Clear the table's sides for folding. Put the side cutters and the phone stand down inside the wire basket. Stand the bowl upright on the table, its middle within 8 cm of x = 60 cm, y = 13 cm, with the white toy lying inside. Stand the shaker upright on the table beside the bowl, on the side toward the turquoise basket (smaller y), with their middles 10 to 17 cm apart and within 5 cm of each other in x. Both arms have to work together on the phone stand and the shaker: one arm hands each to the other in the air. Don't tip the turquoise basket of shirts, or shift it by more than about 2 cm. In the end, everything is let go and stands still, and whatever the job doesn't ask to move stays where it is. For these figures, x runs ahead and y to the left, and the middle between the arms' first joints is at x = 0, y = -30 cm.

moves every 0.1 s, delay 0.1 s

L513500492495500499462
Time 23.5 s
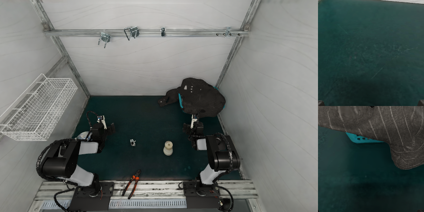C549 R563707383504550586600503494093 L405707376478545587597504523094

L525500483489500498462
L529498480488499498480
L529496478486498497500
L527497478484495498500
L525499478484495498500
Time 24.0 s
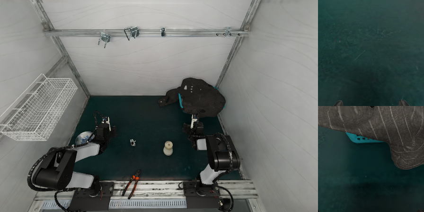C549 R563707383504550586600503494093 L416707369482556581598504519057

L526499475483495498500
L525501472482494499500
L525500473482494499500
L526498472483494499500
L525499470482494499500
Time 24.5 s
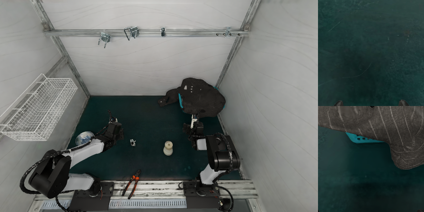C549 R563707383504550586600503494093 L432706360486573567598503518057

L524501470482494500500
L524502470481494500500
L523502469481494501500
L522501471482495501500
L514501476486496501500
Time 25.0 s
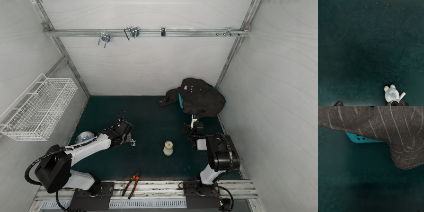C549 R563707383504550586600503494093 L444705351487584553598504519057

L510501478487496501500
L509501480488497501500
L512499483489498500500
L512499485491498500500
L509499486492498501500
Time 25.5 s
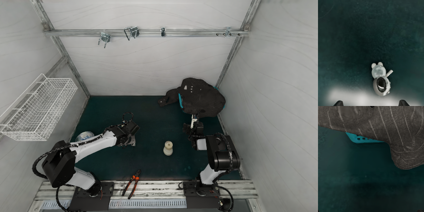C549 R563707383504550586600503494093 L451705345487590542598505520057

L507499487492499501500
L506498489493499501500
L505498490494499501500
L506498490494499501500
L505498491494500502500
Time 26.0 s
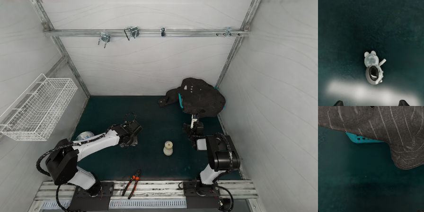C549 R563707383504550586600503494093 L454705342488592536598505521057

L503498493495500502500
L500498494496500502500
L499498494497500502500
L499498495497500502500
L499498496498500502500
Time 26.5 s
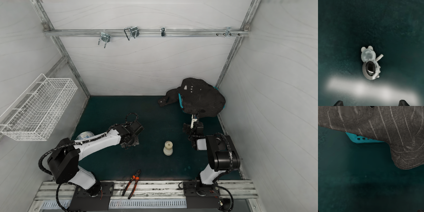C549 R563707383504550586600503494093 L455705341488593533598505521057

L499498497
L498499497
L498500498
hold
hold
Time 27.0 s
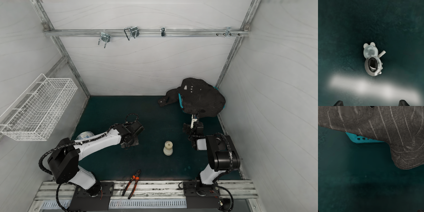C549 R563707383504550586600503494093 L455704340486594531597507521057

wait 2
L500512506
L500524510
L500523509
L498527508
L497525508
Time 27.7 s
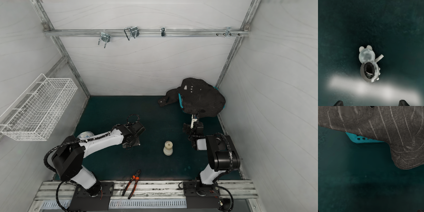C549 R563707383504550586600503494093 L456709341486594531597507521057

L496522507
L496522506
L497520505
L497518504
L496517503
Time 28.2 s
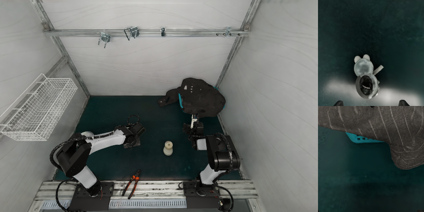C549 R563707383504550586600503494093 L456715344486594532597507522057

L495516502
L495515502
L495516500
L495516500
L495515500
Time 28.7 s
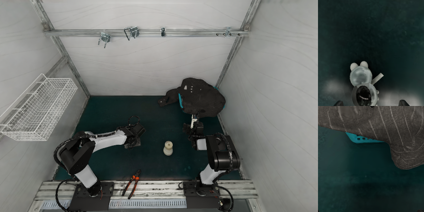C549 R563707383504550586600503494093 L456719345487594533597506522057

L495512499
L495510499
L495508498
L494508498
L493508497
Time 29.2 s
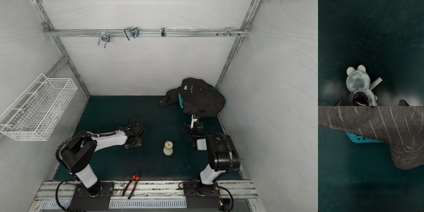C549 R563707383504550586600503494093 L457720346487593533597506522056

L493508497498502501500
L495507497
L498504499
hold
hold
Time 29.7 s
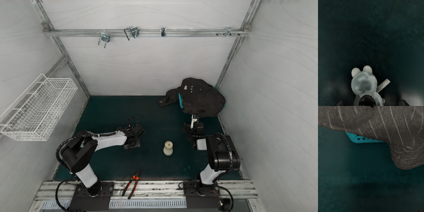C549 R563707383504550586600503494093 L455722345487594532598507520056

hold
hold
R500500500500500500487 L499500499500499501460
R500500500500500500487 L499500499500500500460
R500500500500500500492 L499500499500500501463
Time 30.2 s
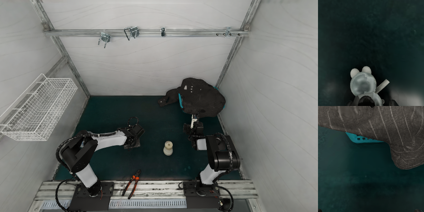C549 R563707383504550586600503494084 L455722345487594532598507520032

L499499500500500500474
L499500499500500500474
L500500500500500500474
R492494488498495499500 L500495500
R485488477497490499500 L499490500
R480483468496487498500 L500486500
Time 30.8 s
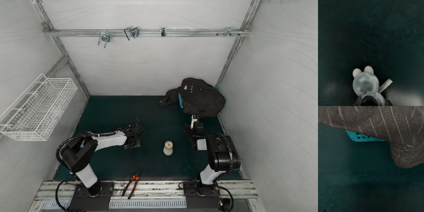C549 R563707381503551586600503495080 L455722345487594532598507520027

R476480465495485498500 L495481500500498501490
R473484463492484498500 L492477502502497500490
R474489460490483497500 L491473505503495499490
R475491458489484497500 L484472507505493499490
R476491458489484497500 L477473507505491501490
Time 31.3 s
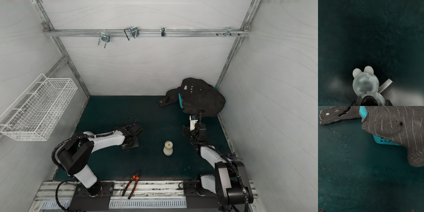C549 R553694369488552585599501513080 L451718344485594530597509522027

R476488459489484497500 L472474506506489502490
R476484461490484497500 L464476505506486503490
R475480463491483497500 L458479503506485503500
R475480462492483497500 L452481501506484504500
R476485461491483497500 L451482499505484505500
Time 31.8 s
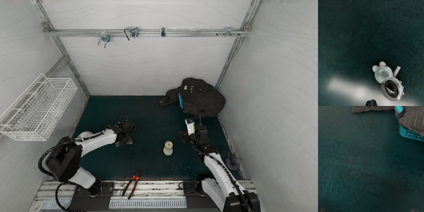C549 R544686356475559577595499532080 L438711346479592532592508538000

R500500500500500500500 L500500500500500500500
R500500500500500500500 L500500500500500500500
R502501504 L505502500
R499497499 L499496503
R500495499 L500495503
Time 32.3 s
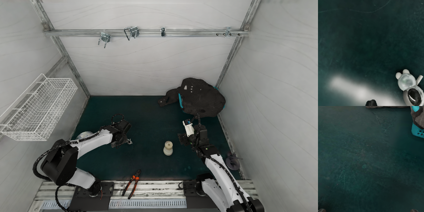C549 R542685354472561574593499536080 L434711345476592531591510541000

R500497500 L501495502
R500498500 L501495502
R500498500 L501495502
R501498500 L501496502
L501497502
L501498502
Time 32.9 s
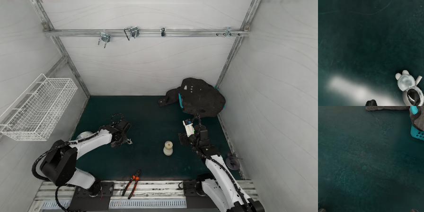C549 R542685354472560575593499536080 L435711345476592532591509541000

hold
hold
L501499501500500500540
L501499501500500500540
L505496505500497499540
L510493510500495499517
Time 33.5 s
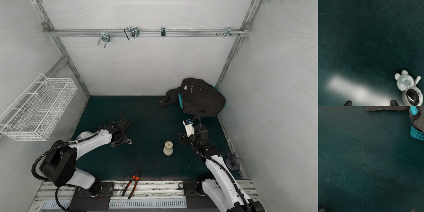C549 R542684354472560575593499536080 L435710345476592532591509542043

L520495513499490498509
L526500513498487498500
L530511505497484498500
L528516499497483498500
L518514496497485499500
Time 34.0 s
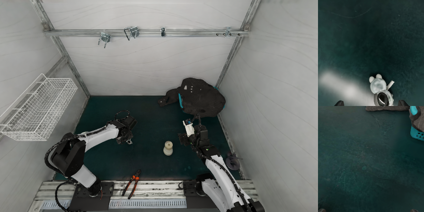C549 R542684354472560575593499536080 L444710351476593529585506552055

L512513495498487500500
L509513495499489500500
L509514494499492501500
L506514497499494501500
L503513499500496501500
